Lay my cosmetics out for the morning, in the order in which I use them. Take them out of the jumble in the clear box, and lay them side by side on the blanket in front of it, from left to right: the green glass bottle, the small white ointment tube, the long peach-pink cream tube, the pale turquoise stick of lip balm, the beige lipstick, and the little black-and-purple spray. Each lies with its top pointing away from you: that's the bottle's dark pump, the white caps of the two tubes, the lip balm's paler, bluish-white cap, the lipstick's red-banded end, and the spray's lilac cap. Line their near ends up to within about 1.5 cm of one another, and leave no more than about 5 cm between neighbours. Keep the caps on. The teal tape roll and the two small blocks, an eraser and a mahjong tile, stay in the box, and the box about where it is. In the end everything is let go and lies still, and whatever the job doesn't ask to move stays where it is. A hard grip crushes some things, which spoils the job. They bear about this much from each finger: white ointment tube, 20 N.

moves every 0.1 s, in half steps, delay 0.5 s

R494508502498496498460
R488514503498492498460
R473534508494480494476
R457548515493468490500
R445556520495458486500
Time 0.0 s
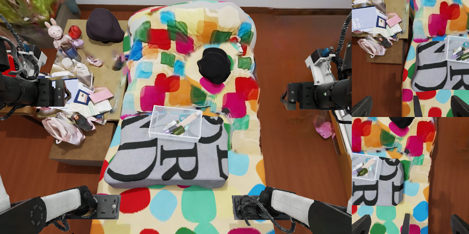C563 R588619328498589546600501502094 L412620329500588548600499500094

R446558524495456486500
R464540523499466488500
R464540525501466488500
R460550525499462486500
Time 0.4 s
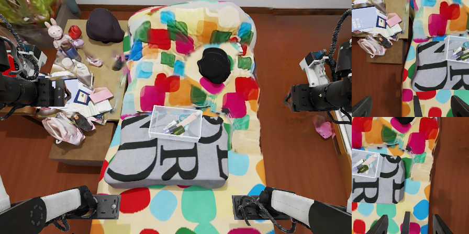C563 R585623328496590543600501507052 L412620329500588548600499500094

R463544521499468488500
R462548523497464488500
R458550525499462490500
R463544521499466492500
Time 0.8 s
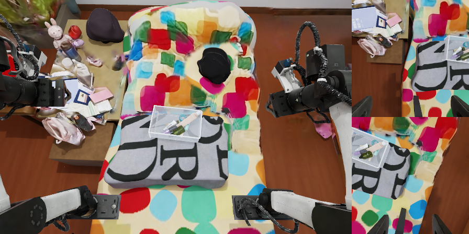C563 R576633330491593537596499527051 L412620329500588548600499500094

R459550521499464492500
R454552524499460492500
R457544519500464494500
R453550522498462494500
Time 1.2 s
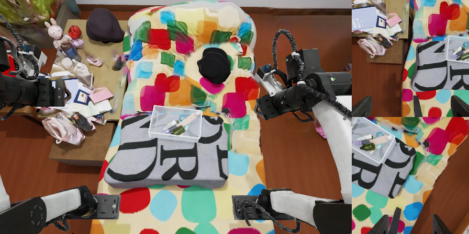C563 R570640332489594532590496543051 L412620329500588548600499500094

R451554522500458496500
R455546517500464496500
R451552516498460498500
R445554518498456500500
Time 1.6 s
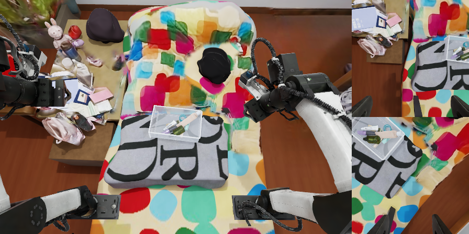C563 R563649334487595528581494558051 L412620329500588548600499500094

R451546516498462500500
R443554512496458502500
R439554513498456504500
R445546510498462506500
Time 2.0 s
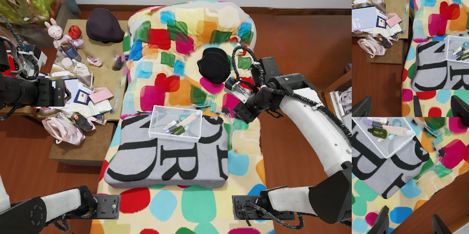C563 R557657337486596523570493572051 L412620329500588548600499500094

R442554508496458506500
R439556511496454506500
R444548508496460506500
R440552508497458508500
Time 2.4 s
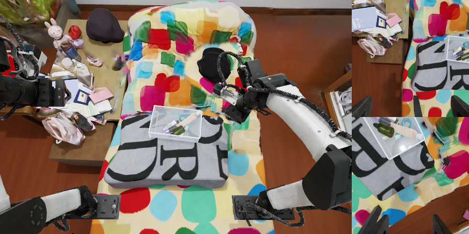C563 R551664340484597520556492583051 L412620329500588548600499500094

R437550513499454510500
R443542510501460510500
R437546513501458510500
R431542519503454512500
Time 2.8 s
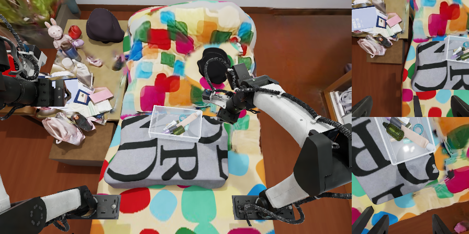C563 R544673342481597515539494592051 L412620329500588548600499500094

R439534517501460512500
R433540517501458512500
R431542517501454514500
R437534515501460514500
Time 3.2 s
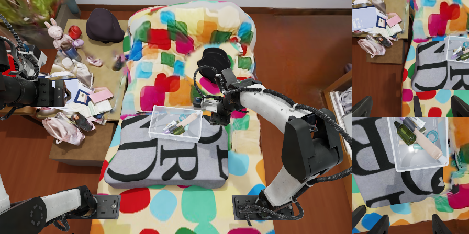C563 R538683343478597509522496597051 L412620329500588548600499500094

R435542513501458514500
R433544511501454516500
R439536511501460514500
R434544509499458516500
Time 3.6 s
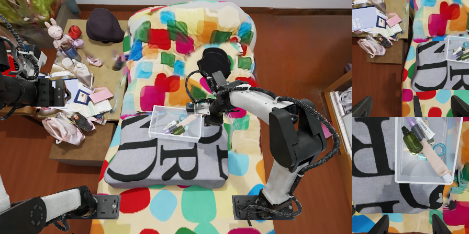C563 R531691345475597504504496600051 L412620329500588548600499500094

R436542507499458516500
R442536506499462514500
R448534500497466514500
R452528498497468514500
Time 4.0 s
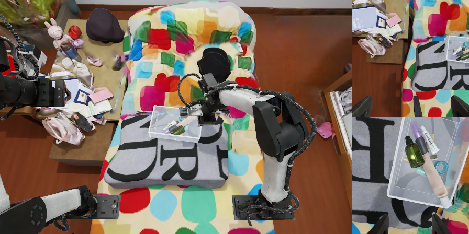C563 R524699348472596501485495599051 L412620329500588548600499500094

R454524499497472514500
R462522495497476512500
R465518491495480510500
R467516490495482510500
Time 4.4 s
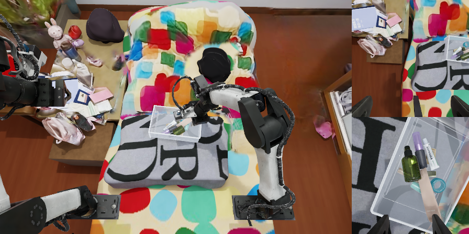C563 R517706351468595497469492595051 L412620329500588548600499500094

R467514492495482510500
R469516490495484508500
R473514490495486508500
R475514488493486509500
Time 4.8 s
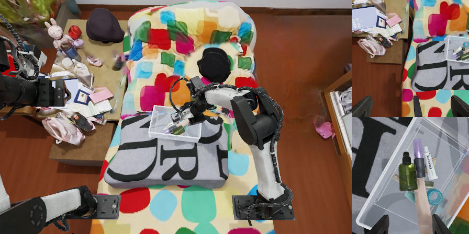C563 R513710352466594495459490591051 L412620329500588548600499500094

R475512490493486509500
R477510490493488509500
R481506485492490507500
R485504481490492505500
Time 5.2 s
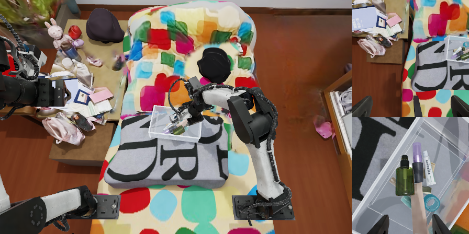C563 R511712353464593494454488588051 L412620329500588548600499500094

R485504481490494505500
R485504483490494505500
R485506481490494505500
R487506481490494505500
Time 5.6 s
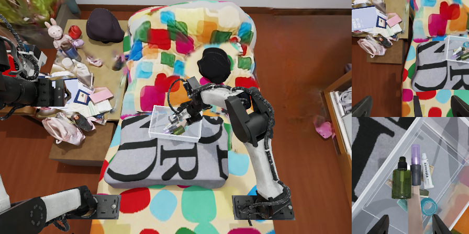C563 R509713354463593494451487586051 L412620329500588548600499500094

R487506481490496505500
R487506481490496505500
R487506481490496505500
R487506481490496505500
R487506481490496505500
R489506483490496505500
R493504488492496503500
R497500492
R502498494
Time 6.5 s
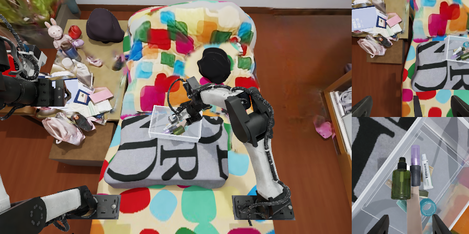C563 R509713354463593494451486586051 L412620329500588548600499500094

R503498492
R503498490
R505498492
R505500492
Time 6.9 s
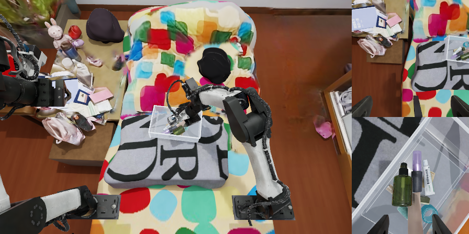C563 R507714353461592491450487586051 L412620329500588548600499500094

R505500492
R505498492
R505498492
R505498492
R505500492
R505504486
R503512482
R502530476
R502550472498500498500
R502564476
R503568486
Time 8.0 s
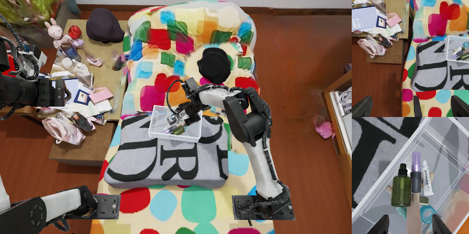C563 R507714353461592491449487585051 L412620329500588548600499500094

R502548496
R500538502
R500534502
R500532500
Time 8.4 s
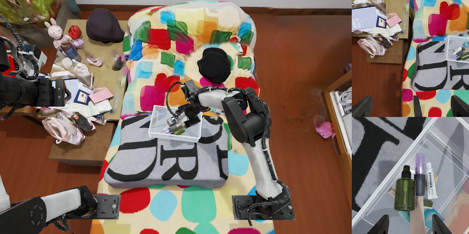C563 R507717350461592489448488585051 L412620329500588548600499500094

R502532500
R500526502
R500522502
R498520504
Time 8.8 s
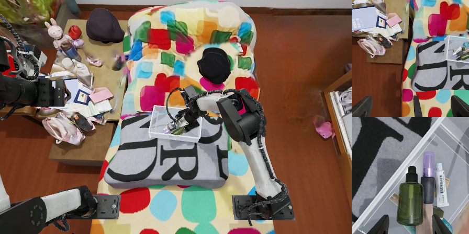C563 R506724349461592489448488584051 L412620329500588548600499500094

R498518504
R498516506
R496512506
R497508508
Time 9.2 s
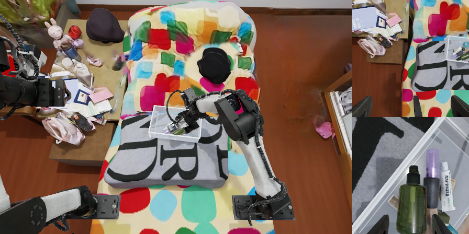C563 R507728349462592489448489585051 L412620329500588548600499500094

R497506508
R497506508
R497506508
R497504508
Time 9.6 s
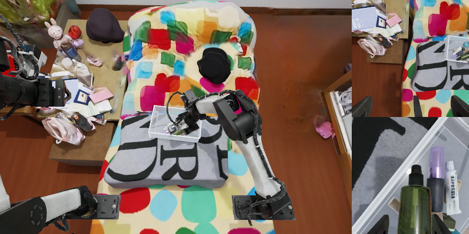C563 R507731349462592488448489585051 L412620329500588548600499500094

R497504508
R497504508
R497504508
R497502508
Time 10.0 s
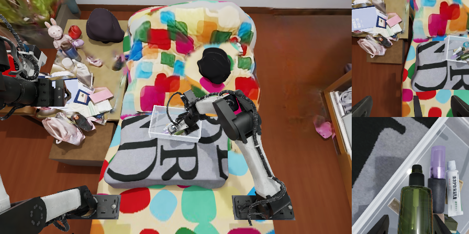C563 R507731349462592488448489585051 L412620329500588548600499500094

R497502508
R497502508
R497502508
R496502506
R496502506
R498502504
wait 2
R500500502500502500494
R500500502500502500494
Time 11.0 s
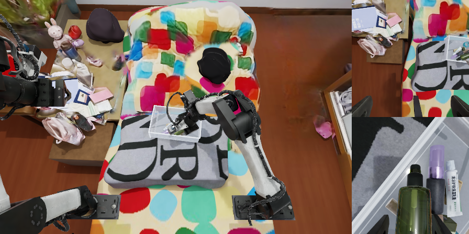C563 R506732349462592489448488585051 L412620329500588548600499500094

R500500502500502500488
R500500502500502500488
R500502500500502498488
R502502498498502498488
R502502498498502498494
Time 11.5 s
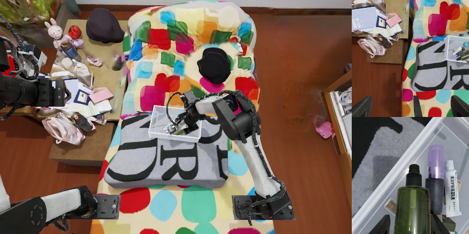C563 R506732349461592489448488585047 L412620329500588548600499500094

R502502500500502498494
R502500500500502498494
R502498500500502498504
R502496502
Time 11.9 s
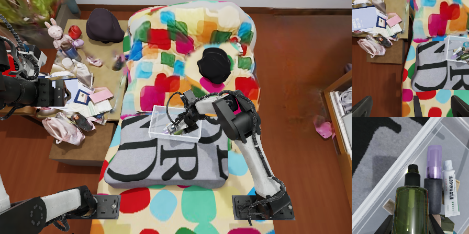C563 R506732350461592490448487585039 L412620329500588548600499500094

R502494502
R502490504
R502488504
R502482506
R502478506
R503468508
R505458510
R503436510500506498500
R503416512500510496500
R497386508500518494500
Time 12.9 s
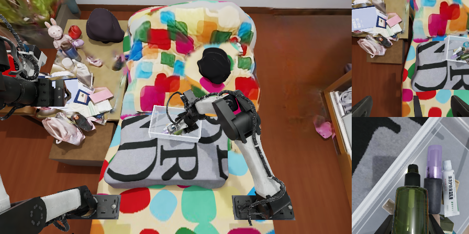C563 R506732350461592490448487585039 L412620329500588548600499500094

R488358507504526494500
R480352497505538492500
R477362484505546488500
R483394465501554486500
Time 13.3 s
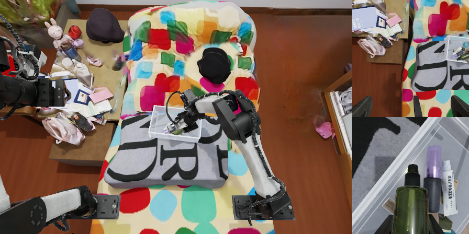C563 R506731350462592489449489585039 L412620329500588548600499500094

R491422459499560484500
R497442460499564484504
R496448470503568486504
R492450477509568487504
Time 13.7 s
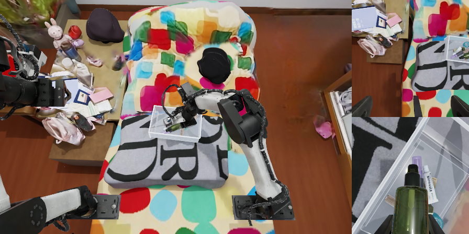C563 R502716351461592494458488590039 L412620329500588548600499500094

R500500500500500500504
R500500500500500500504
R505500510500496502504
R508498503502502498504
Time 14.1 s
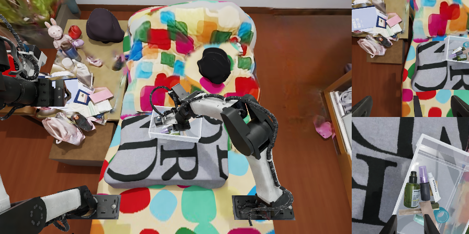C563 R497706342467594499480494598030 L412620329500588548600499500094

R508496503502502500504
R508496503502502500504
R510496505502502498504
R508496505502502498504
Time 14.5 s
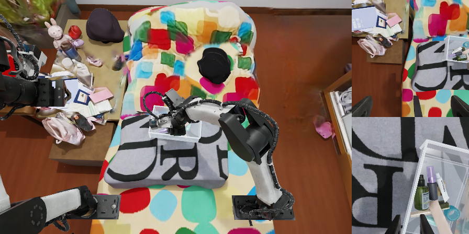C563 R495705338470595501489496599022 L412620329500588548600499500094

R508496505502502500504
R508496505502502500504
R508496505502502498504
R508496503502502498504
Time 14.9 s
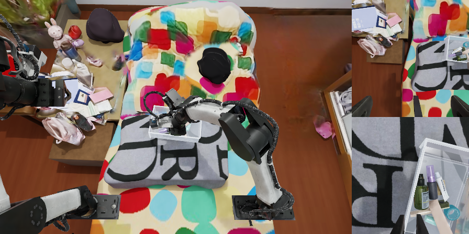C563 R495706338470595501489496599013 L412620329500588548600499500094

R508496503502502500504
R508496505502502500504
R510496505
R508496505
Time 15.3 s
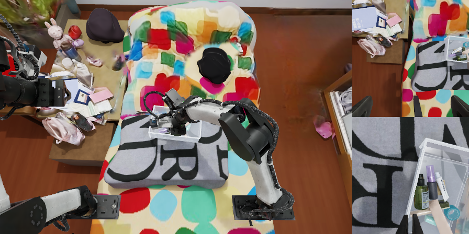C563 R495706338470595501489496599004 L412620329500588548600499500094

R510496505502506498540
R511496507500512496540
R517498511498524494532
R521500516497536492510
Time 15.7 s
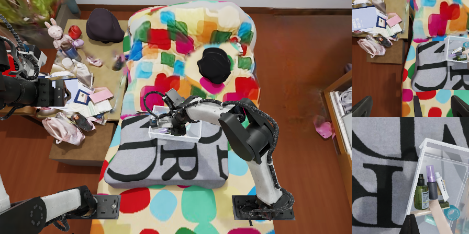C563 R495706338470595501489496599000 L412620329500588548600499500094

R526502522497546490505
R530504526499554488500
R532506530501558486500
R534506530501562484500
R536508529501562484500
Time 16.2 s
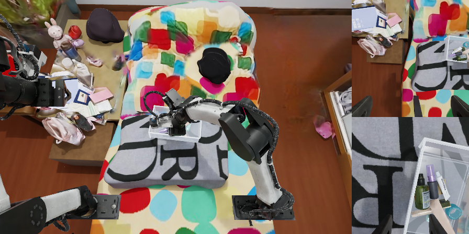C563 R495706338470595501494497600046 L412620329500588548600499500094

R538508531501564486500
R537508533503564486500
R537506533505564488500
R537504533505564488500
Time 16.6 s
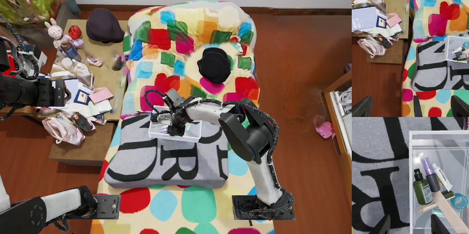C563 R496706340473596504516500599048 L412620329500588548600499500094

R537502535507564489500
R539504535507564489500
R539504537509566489500
R539504537511566489500
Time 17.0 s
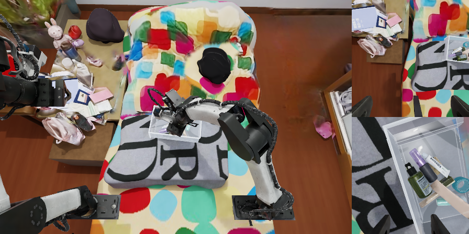C563 R499708341479597508542502591048 L412620329500588548600499500094

R539502539511566491500
R537500541514566493500
R537498541516566493500
R537498543518566495500
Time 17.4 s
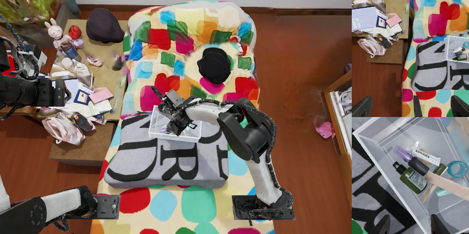C563 R501709343484598512565501576048 L412620329500588548600499500094

R537498545518564495500
R538498547520564497500
R538498547522566496500
R540496549522566496500
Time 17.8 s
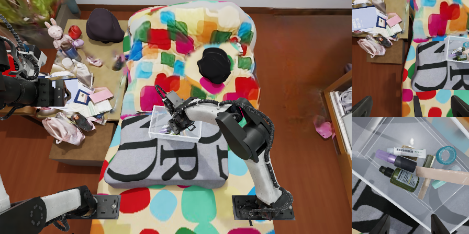C563 R504710345491598516583499555048 L412620329500588548600499500094

R540496549524566498500
R540496549524566498500
R540494549526566500500
R542496549526566500500
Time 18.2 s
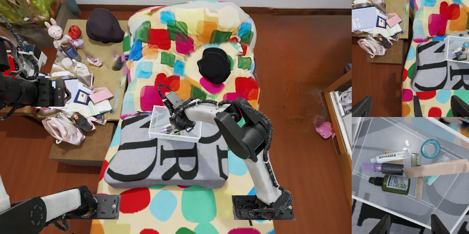C563 R507712347496598520595497531048 L412620329500588548600499500094

R542494549528564500500
R544494549528564500500
R544494547530564500500
R546494547530564502500
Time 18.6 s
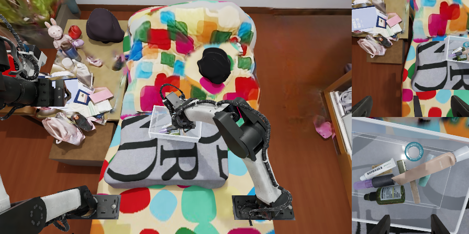C563 R509713350502597525600498503048 L412620329500588548600499500094

R546494547532564502500
R547496545532564502500
R549498542532564502500
R549498540530562502500
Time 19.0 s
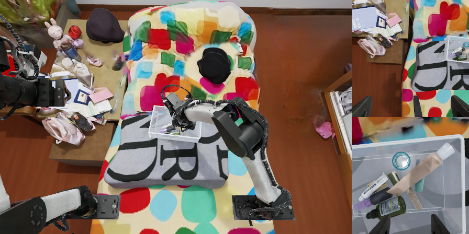C563 R511714353506595530597501476048 L412620329500588548600499500094

R549494538530558502500
R545492535528546500500
R545490535528542498500
R545492533526542498500
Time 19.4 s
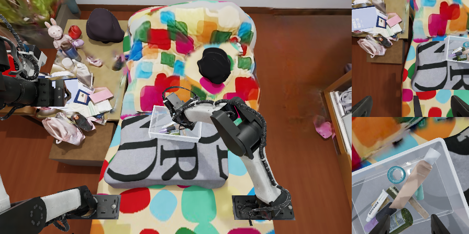C563 R514715356511593536587508452048 L412620329500588548600499500094

R546496529524540496500
R548496527524538496500
R544492525522530494500
R540490523519524493500
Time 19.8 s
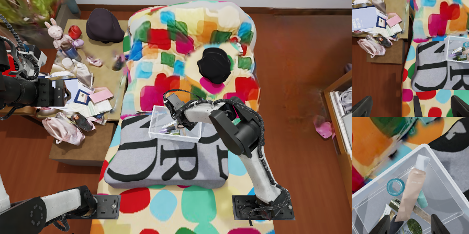C563 R516715359515590540574517434048 L412620329500588548600499500094

R540492519515518491500
R539494517513516489500
R539494515511512487500
R539494513511510487500
